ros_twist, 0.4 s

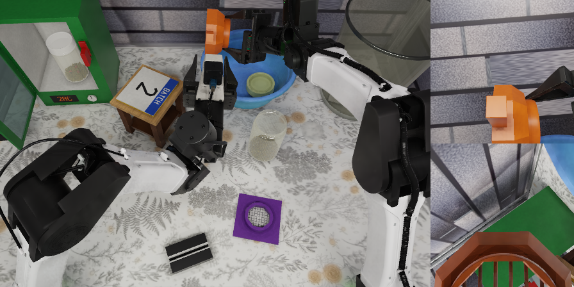R 575 -44 211, 53 78 -32, -58 6 -82, 66. L 446 -2 249, 97 -3 26, -1 -100 -8, 56. Camera -3 -2 709, 49 -2 -87, 0 -100 2

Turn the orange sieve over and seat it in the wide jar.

right_twist: {linear: {x: 0.000, y: 0.000, z: 0.000}, angular: {x: 0.00, y: 0.00, z: 0.00}}
right_gripper: {position: 0.040}
left_twist: {linear: {x: 0.060, y: 0.004, z: 0.012}, angular: {x: -0.02, y: 0.02, z: -0.04}}
left_gripper: {position: 0.055}
